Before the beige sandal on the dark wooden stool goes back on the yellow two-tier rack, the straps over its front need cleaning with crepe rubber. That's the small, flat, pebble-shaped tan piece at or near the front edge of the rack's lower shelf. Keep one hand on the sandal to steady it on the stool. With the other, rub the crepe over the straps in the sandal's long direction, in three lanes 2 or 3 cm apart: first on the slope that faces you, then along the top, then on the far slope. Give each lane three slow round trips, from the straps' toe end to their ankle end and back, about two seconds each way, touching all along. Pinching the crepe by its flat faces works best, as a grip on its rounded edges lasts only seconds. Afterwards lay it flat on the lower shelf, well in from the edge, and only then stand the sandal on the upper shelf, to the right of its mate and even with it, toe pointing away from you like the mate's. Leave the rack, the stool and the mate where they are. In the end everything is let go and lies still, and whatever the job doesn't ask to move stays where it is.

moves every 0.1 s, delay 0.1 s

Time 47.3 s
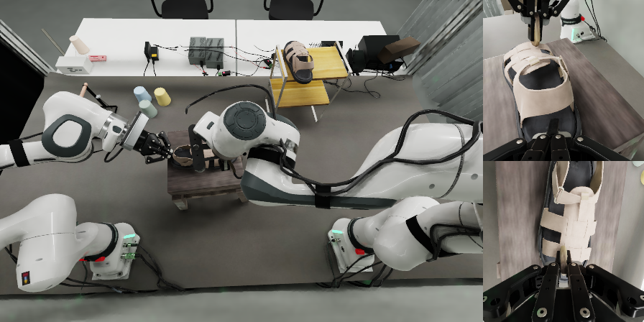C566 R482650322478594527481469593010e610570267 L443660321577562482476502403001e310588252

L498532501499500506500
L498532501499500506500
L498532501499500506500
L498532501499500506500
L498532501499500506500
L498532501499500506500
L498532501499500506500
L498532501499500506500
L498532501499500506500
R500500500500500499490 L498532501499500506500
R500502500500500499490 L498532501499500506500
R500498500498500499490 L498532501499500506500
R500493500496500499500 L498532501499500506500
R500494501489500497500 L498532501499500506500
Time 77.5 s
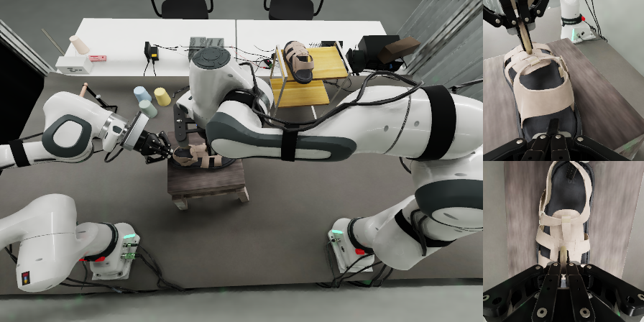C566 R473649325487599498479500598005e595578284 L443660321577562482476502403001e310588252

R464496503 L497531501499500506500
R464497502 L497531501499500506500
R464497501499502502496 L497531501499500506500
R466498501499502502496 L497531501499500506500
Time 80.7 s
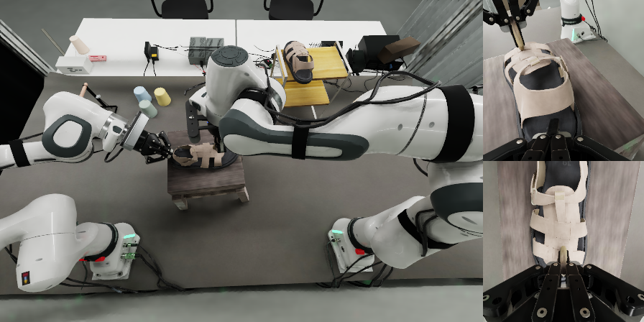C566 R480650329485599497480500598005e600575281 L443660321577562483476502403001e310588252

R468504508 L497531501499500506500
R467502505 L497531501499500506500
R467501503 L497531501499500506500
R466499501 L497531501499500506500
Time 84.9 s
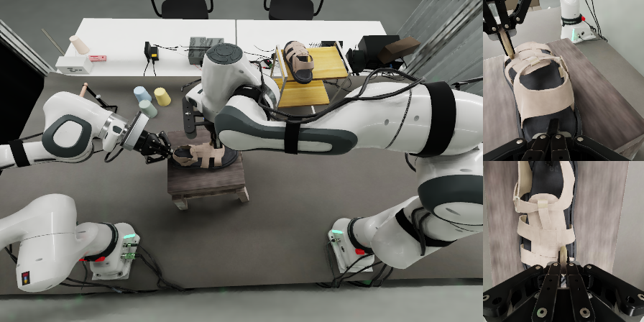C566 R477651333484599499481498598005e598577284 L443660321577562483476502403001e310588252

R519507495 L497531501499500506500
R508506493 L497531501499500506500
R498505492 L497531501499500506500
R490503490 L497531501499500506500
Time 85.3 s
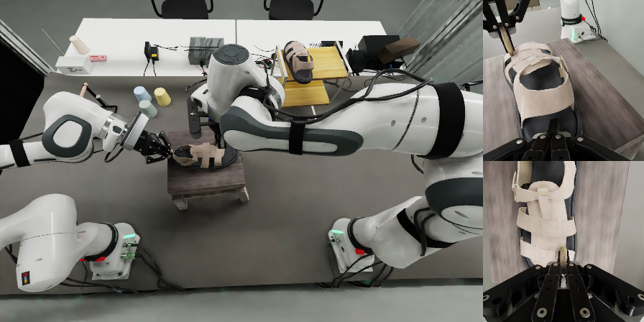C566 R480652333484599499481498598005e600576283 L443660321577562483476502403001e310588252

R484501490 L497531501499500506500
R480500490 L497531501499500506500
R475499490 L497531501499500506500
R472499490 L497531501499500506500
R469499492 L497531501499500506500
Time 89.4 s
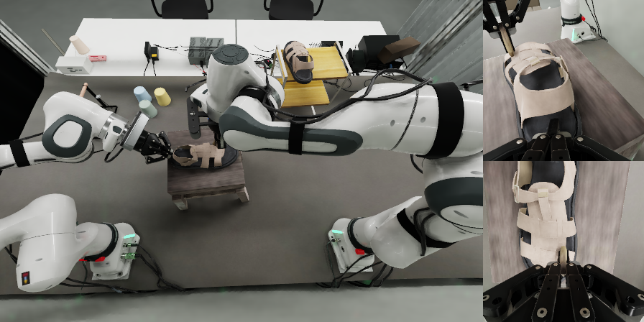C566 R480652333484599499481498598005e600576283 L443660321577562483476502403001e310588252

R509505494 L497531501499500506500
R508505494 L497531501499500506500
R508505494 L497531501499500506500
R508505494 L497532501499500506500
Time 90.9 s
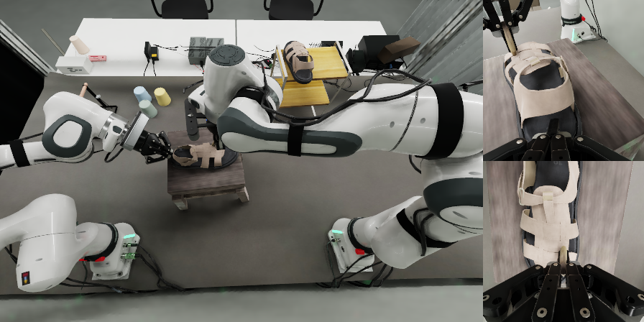C566 R479651332485599499480498598005e599576283 L443660321577562483476502403001e310588252

R465498495497501501496 L497531501499500506500
R465497496 L497531501499500506500
R465497497 L497531501499500506500
R465497498 L497531501499500506500
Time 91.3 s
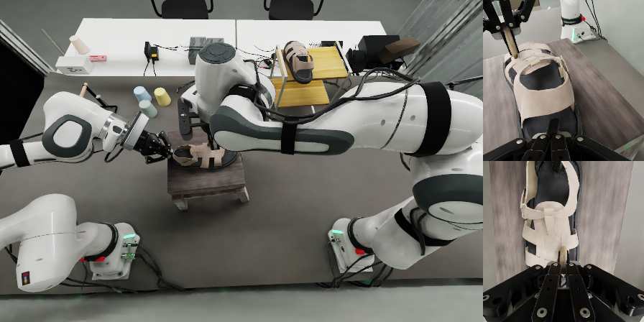C566 R475650331486599498480499598005e596578285 L443660321577562483476502403001e310588252

R465497499 L497531501499500506500
R465497499 L497531501499500506500
R465498499 L497531501499500506500
R466499499 L497531501499500506500
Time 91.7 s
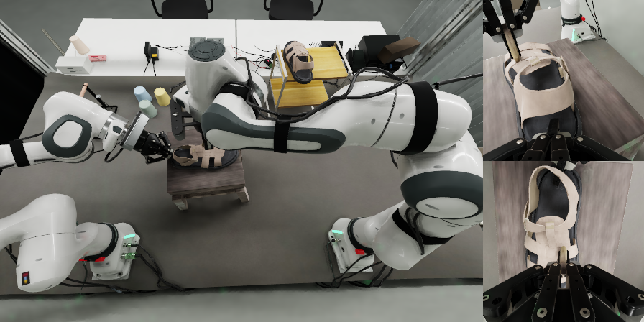C566 R470649330486599497479500598005e592581287 L443660321577562483476502403001e310588252

R466499499 L497531501499500506500
R467500498 L497531501499500506500
R468500498 L497531501499500506500
R481503501 L497531501499500506500
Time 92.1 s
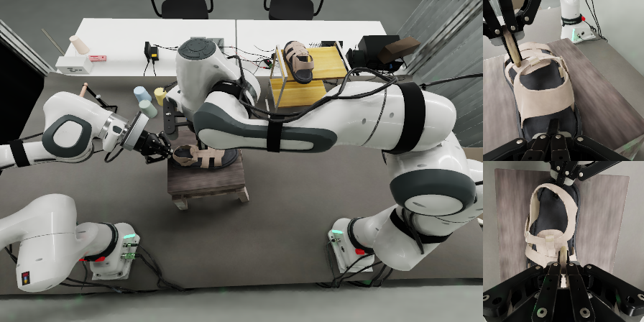C566 R466648329486599497479500598005e589583289 L443660321577562483476502403001e310588252

R492504503 L497531501499500506500
R501506504 L497531501499500506500
R507507504 L497531501499500506500
R511508504 L497531501499500506500
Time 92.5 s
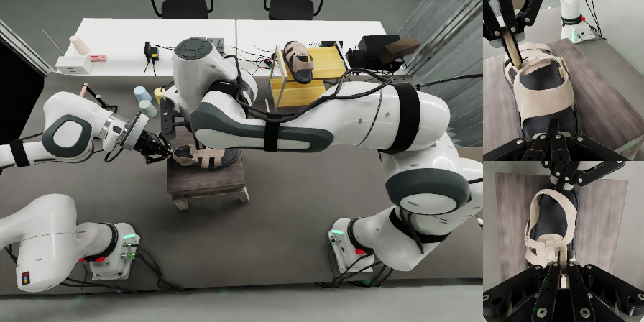C566 R465648329486599497479500598005e588584289 L443660321577562483476502403001e310588252

R515508503 L497531501499500506500
R519508501 L497531501499500506500
R521508499 L497531501499500506500
R522508497 L497531501499500506500
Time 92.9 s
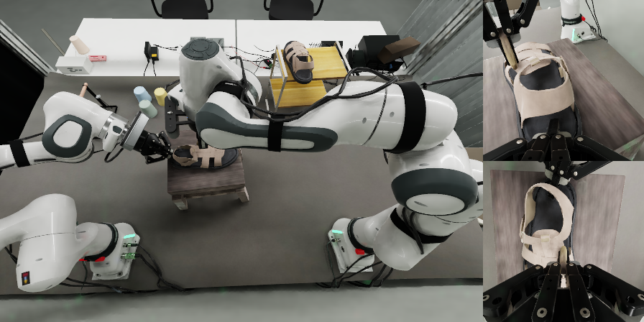C566 R466648331484599498481499598005e590582289 L443660321577562483476502403001e310588252

R526510497 L497531501499500506500
R528512496499500497496 L497531501499500506500
R528513496 L497531501499500506500
R526512495 L497531501499500506500
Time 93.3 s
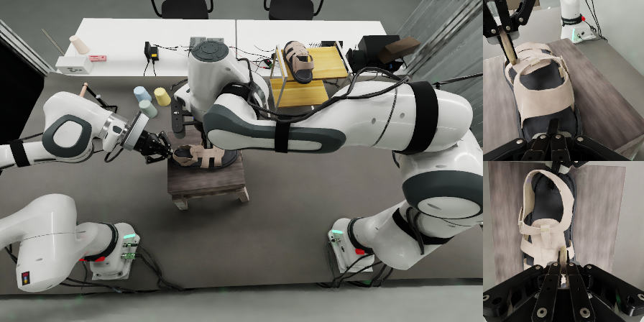C566 R471649332484599499481498598005e594580287 L443660321577562483476502403001e310588252

R523512494 L497531501499500506500
R522510494 L497531501499500506500
R522509494497500499496 L497531501499500506500
R518508494497500499496 L497531501499500506500
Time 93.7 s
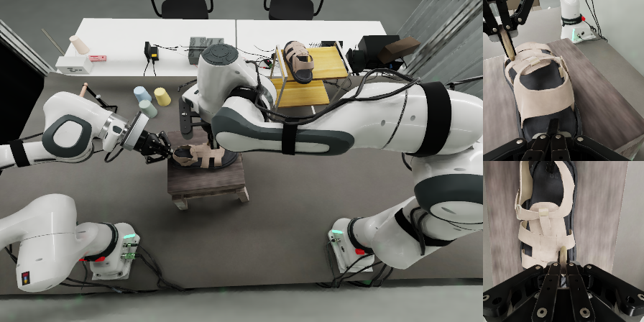C566 R475651332484599499481497598005e597577285 L443660321577562483476502403001e310588252

R517508494497499499496 L497531501499500506500
R516507494 L497531501499500506500
R516507494 L497531501499500506500
R516507494 L497531501499500506500
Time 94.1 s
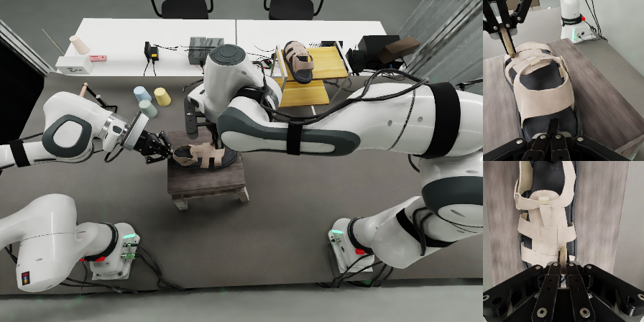C566 R478652333484599499481498598005e599576284 L443660321577562483476502403001e310588252

R517507494 L497531501499500506500
R514507494 L497531501499500506500
R512506494 L497531501499500506500
R510506494 L497531501499500506500
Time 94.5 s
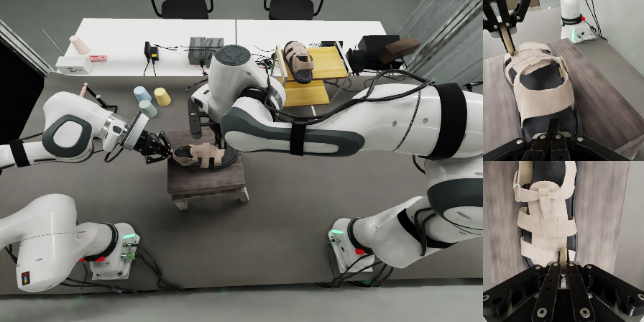C566 R480652333483599499481498598005e601575283 L443660321577562483476502403001e310588252

R509506493 L497531501499500506500
R508505493 L497531501499500506500
R508505493 L497531501499500506500
R508505493497500498496 L497531501499500506500
R508505493497500498496 L497531501499500506500
R509502494497500498496 L497531501499500506500
R509498495497500498496 L497531501499500506500
R512489498498499498496 L497530501499500506500
R515480502 L497528501499500506500
R522473510502497496496 L498524501499500506500
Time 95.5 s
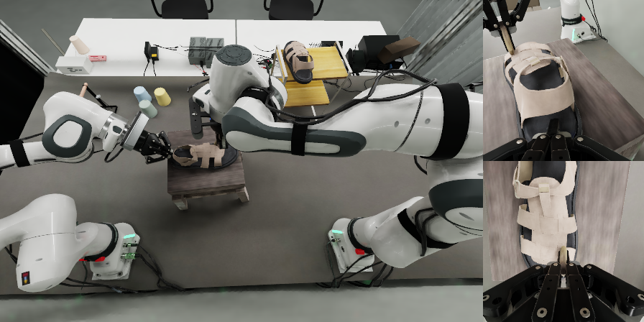C566 R482652333484599499481498598005e601575282 L443660321577562483476502403001e310588252

R527468519505495496496 L498520501499500506500
R531470528509493494496 L498515500499500506500
R535475535513491493496 L499511500499500506500
R532482533513492493496 L499508500499500506500
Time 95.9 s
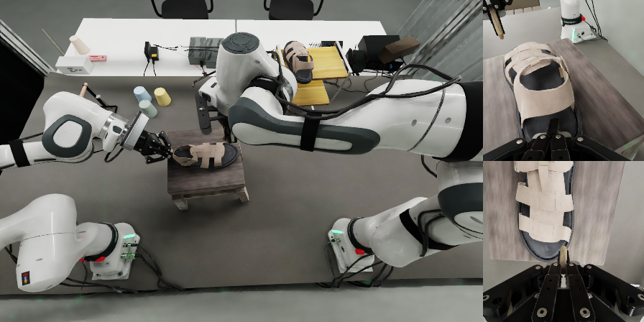C566 R490647338490599503476495597005e604573280 L443660321577562483476503403001e310588252

R532488533513492493496 L497504501498500506500
R535492534514492492496 L494500502498500506500
R536493534514492492496 L492496503498499505500
R536494537514493492496 L487491506498499504500
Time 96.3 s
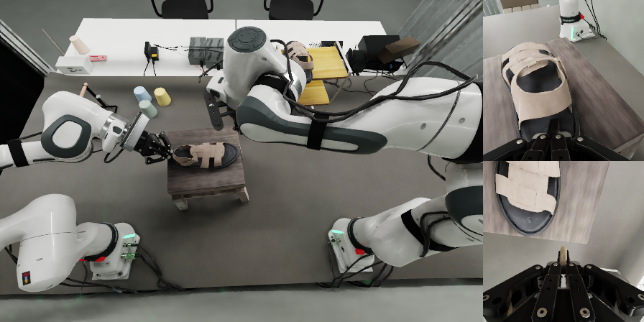C566 R499645347497599514467486593005e606572278 L443660320576563483475503403001e311588251

R534495539514494493496 L484488508498499504500
R534497540515494494496 L481484508498500503500e505497483
R524496530511495496496 L485487507498500503500
R523497530511496496496 L486486509
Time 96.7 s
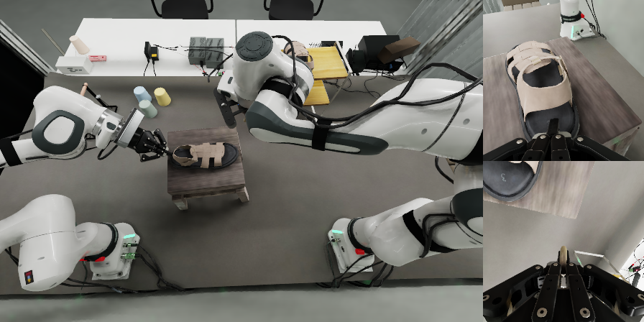C566 R509647358503597525460478589005e609571277 L439657322575564483476502403001e311587247

R525496532511496496496 L486484512499499502500
R528497538513496495496 L485482514
R522496531510496496496 L487485512499498502500
R524496531511496496496 L490484517499497502500
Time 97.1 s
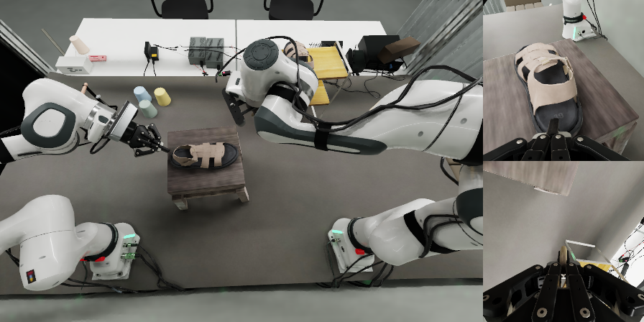C566 R516649367507594534456473586005e610571276 L436653325575564483477502403001e312587244

R526496532512495495496 L492482522498496502500
R531497535513494494496 L494480527498496502500
R525496527510495496496 L495484522498497502500
R527496526510495495496 L497486527498497502500
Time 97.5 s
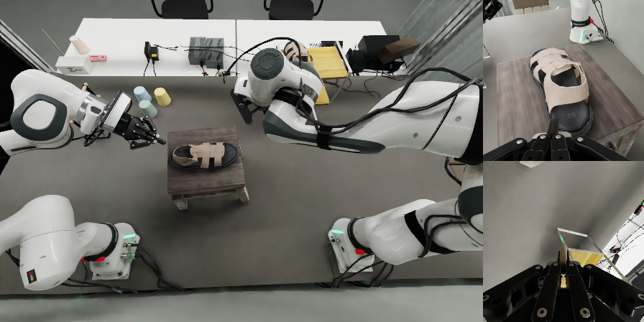C566 R524652375511590542451468581005e612570276 L434647330577563487481503402001e312587244

R529495528512494494496 L499488532497496502500
R534496531514493493496 L501486538497495503500
R526495524511494495496 L503490532497496503500
R529497522511494495496 L505491531497496503500
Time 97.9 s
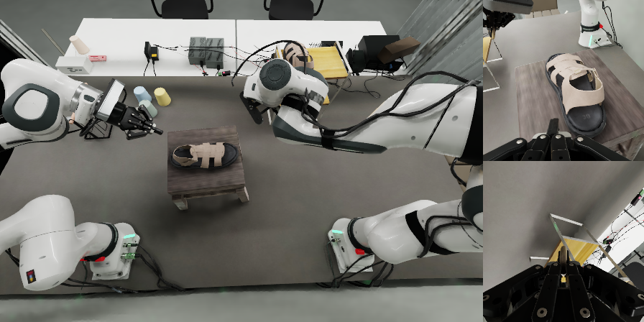C566 R533655383515585551445464575005e613570275 L432642338578561491486503401001e312587245

R531496522511493494496 L505492530497496503500
R536497524513492493496 L505490532497496502500
R528495518511494495496 L505492527497497502500
R530497516511494495496 L506494523497497502500
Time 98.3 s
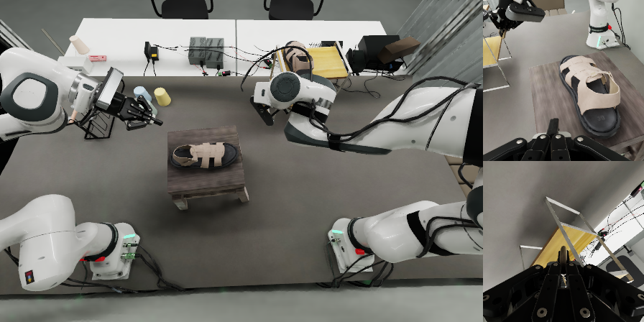C566 R542658390517579560437462568005e616569274 L432639344578562494489503401001e314585249

R532497515511493495496 L507496518496498502500
R537499517513492494496 L507496517496498502500
R529497513510494496496 L506497514496498501500
R531498511510494496496 L506498511497499501500
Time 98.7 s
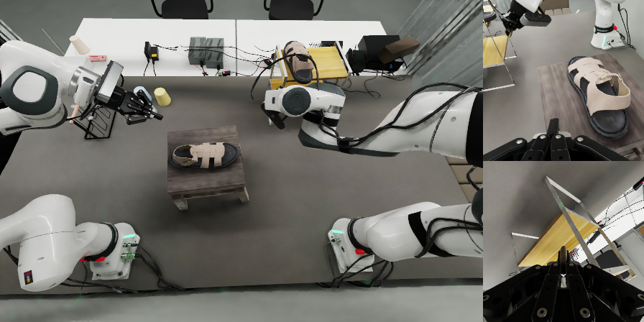C566 R553661395518572567429462559005e618569272 L432637348578562495491503400001e316583251

R531498511510493495496 L506499508497499501500
R536500512512492494496 L506499507497499501500
R529498510509494496496 L506499506497499501500
R530500509509493496496 L506499506497499501500
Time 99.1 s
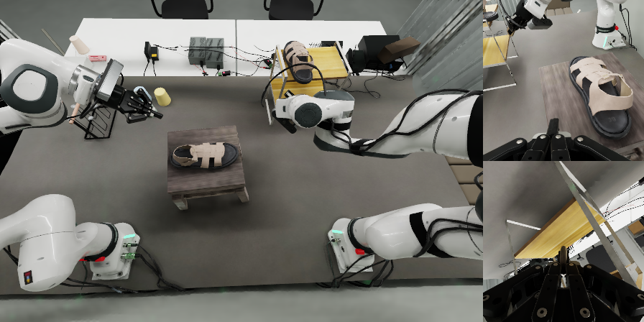C566 R563666398517565574422463551005e620568271 L432637349578562496492503400001e317583251

R530500510510492495496 L506500506497500501500
R534502512511491494496 L504501504
R527499509508493496496 L502501503
R526500514507494496496
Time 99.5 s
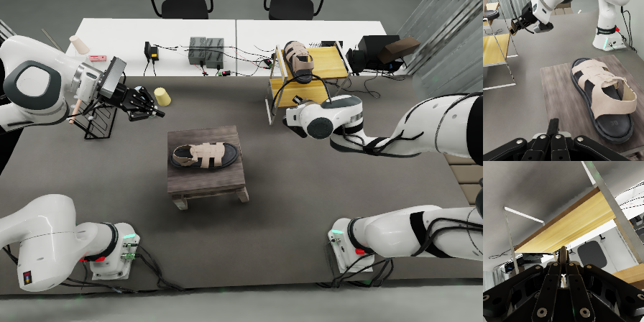C566 R574671400515559580416465542005e622568271 L434637351578563494492501400001e319581253

R525500520508493496496
R522501523508494497496 L498499498
R519505533506495498496 L499499498
R513509542504496499496 L499499498
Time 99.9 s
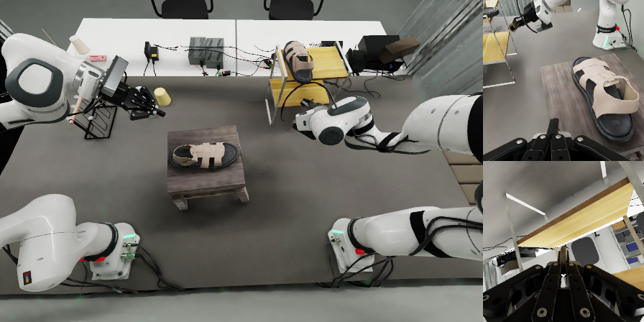C566 R584674403513553584412468534005e623568273 L434637351577564494492500400001e320580254

R506507545503497500496 L500499497
R500507554502498501496 L500498497
R497507560502499502496 L500498497
R495506560503499502496 L500498497
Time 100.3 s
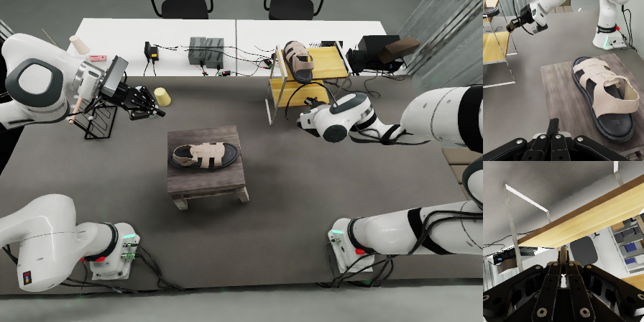C566 R589678410513552585410470532005e623570280 L434637352577564494493500400001e320580254

R496508562503498502496 L500498497
R496509562502498502496 L500498497
R497507559502499502496 L500499497
R496506554502499502496 L500499497
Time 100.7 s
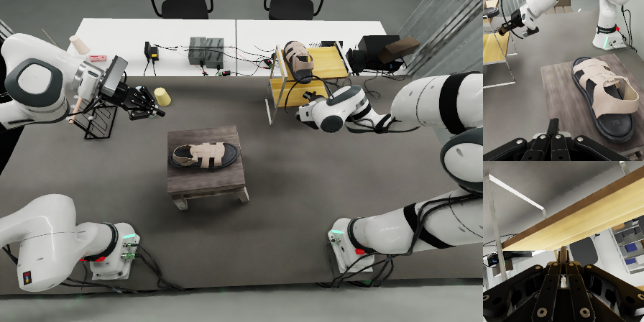C566 R590682422513552585410470532005e621573291 L434637351577563494492500400001e320580254

R495505548503498502496 L500500498
R495503541503498501496
R495501536503498501496
R495501531502498502496
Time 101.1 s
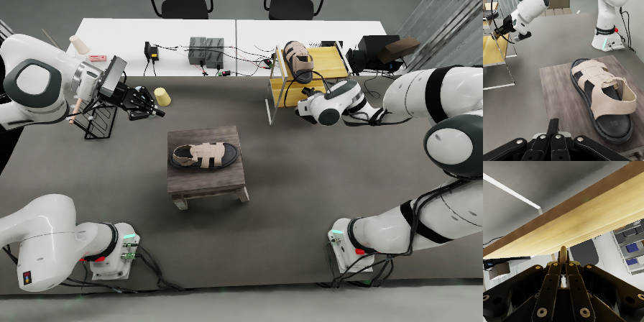C566 R591685431513552584410470532005e621577299 L434636351578563494492500400001e319581253

R494500527502498502496
R494501525503499502496
R494499523503499501496
R494500522503499501496
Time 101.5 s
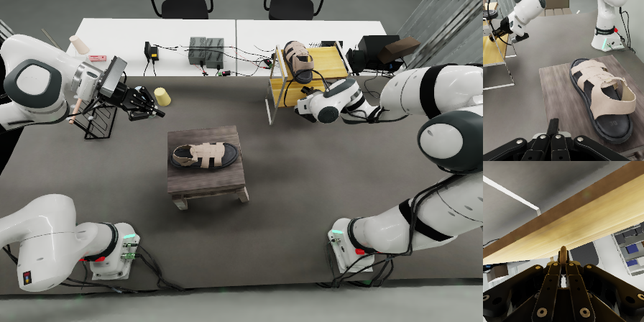C566 R591687434512553584410469532005e620579303 L434636351578563493492500400001e319581253

R494500522503499501496
R494499521504499501496
R495498520504499501496
R495496519504499501496
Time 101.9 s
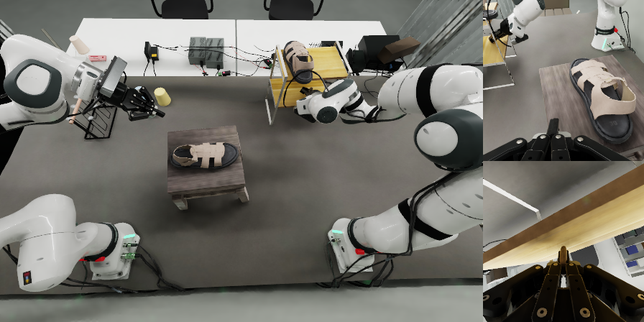C566 R591689435512553584410470532005e620580304 L434636351578563493492500400001e319581253

R495494519504500501496
R495493519504500501496
R496494519504500501496
R496494518504500501496
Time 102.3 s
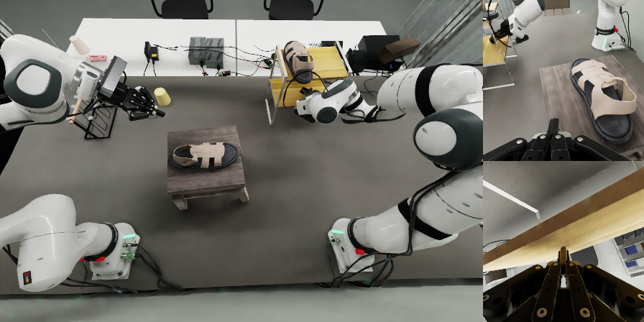C566 R590689435512553584410470531005e620581305 L434636351578563494492500400001e319581253

R496495516503500501496
R496497511
R497499506
R498499502
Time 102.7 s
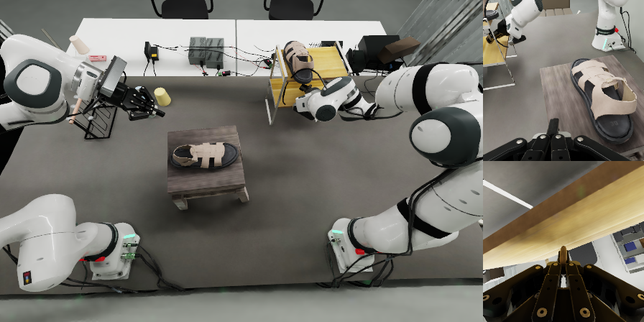C566 R590688440511551586410468531005e620582307 L434636351578563494492500400001e319581253

hold
R499498498
R499498498
R500498498
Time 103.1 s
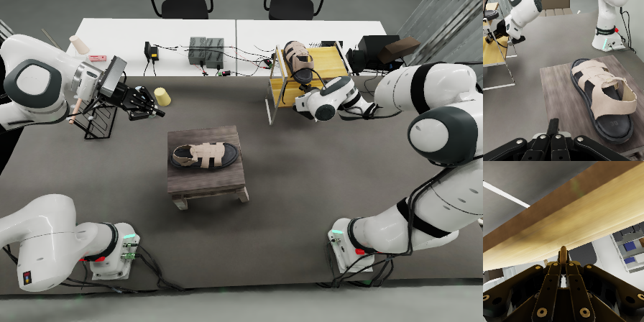C566 R589689440511550586410468531005e620582307 L434636351578563494492500400001e319581253

R500498498
R501498498
R501498498
R501499498
R501499498
R501499498
R501499498
R501499498
R501499498
R501499498
R501499498
R501499498
R501499498
R501500498
R501500498
hold
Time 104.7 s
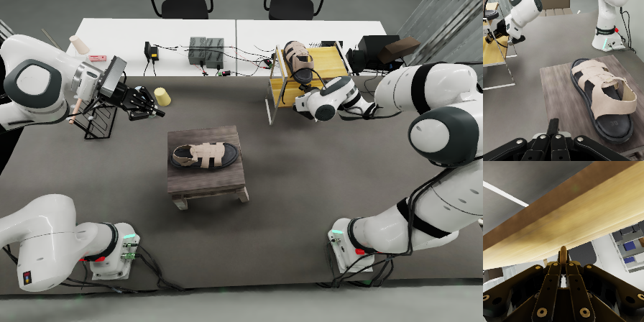C566 R589688440511550586410468530005e620582307 L434636351578563494492500400001e319581253

hold
hold
R500500500500500500514
hold
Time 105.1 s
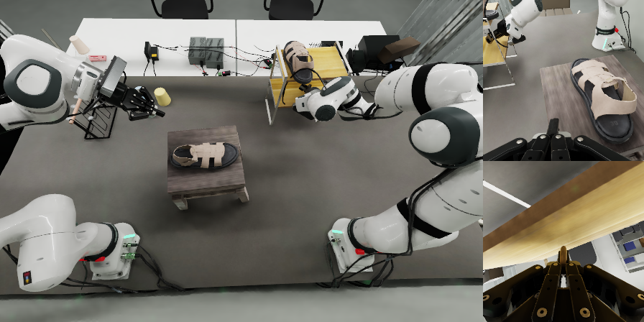C566 R589688440511550586410468531005e620582307 L434636351578563494492500400001e319581253

R500500500500500500513
R500499500
R500499500500500500516
R500498500500500500516
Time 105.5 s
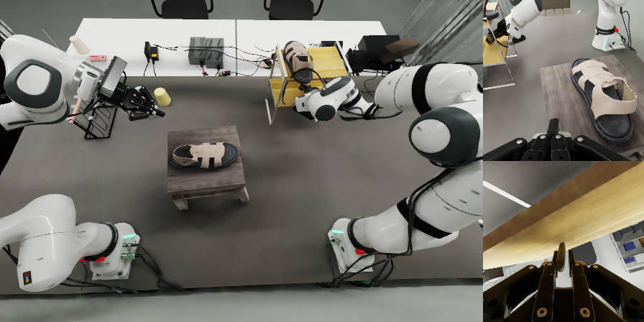C566 R589688440511550586410468531018e620582307 L434637351578563494492500400001e319581253

R500498500500500500533
R500499500500500500521
R500498498500500500532
R499498495500500500520
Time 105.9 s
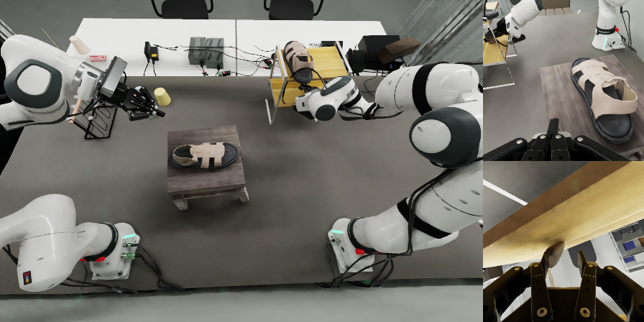C566 R589687440511550586410468530049e620582306 L434637351578563494492500400001e319581253

R498493485500500500524
R496488475500500500511
R495483464500500500511
R494479456
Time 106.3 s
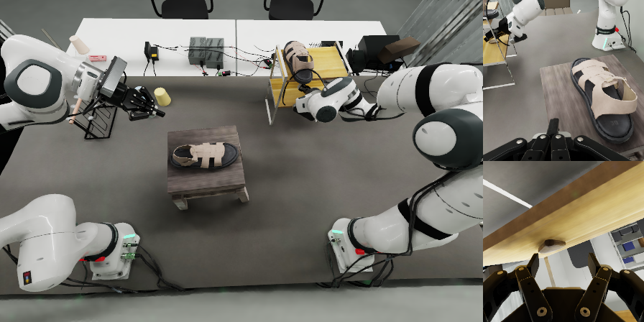C566 R589686436511550586410468530075e620580303 L434637351578563494492500400001e319581253

R495479455
R496479453
R496479452
R496480453
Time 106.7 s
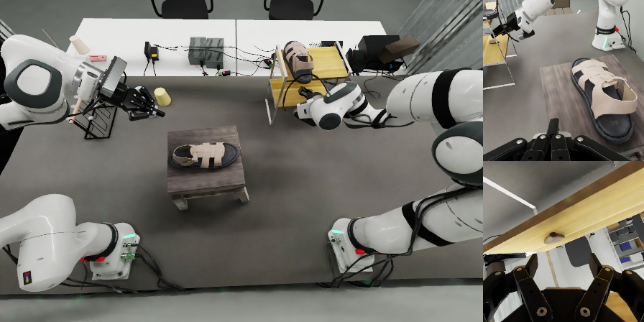C566 R587681424510550586410468529078e621574293 L434637351578563494492500400001e319581253

R494479453499503501500
R492478454499503501500
R491478457
R485477460498503502500
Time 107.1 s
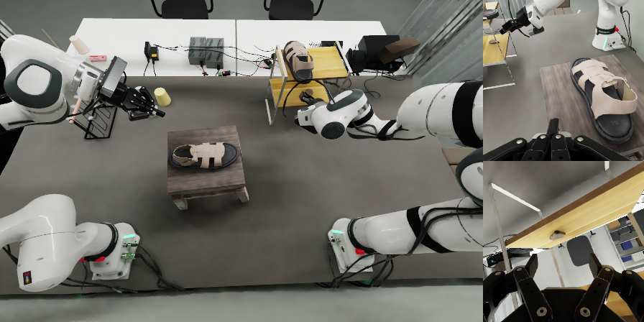C566 R585676411510551586411467530078e622570280 L434637351578563494492500400001e319581253

R479476462496504503500
R476476467496505503500
R469476472495505505500
R465477475494506506500
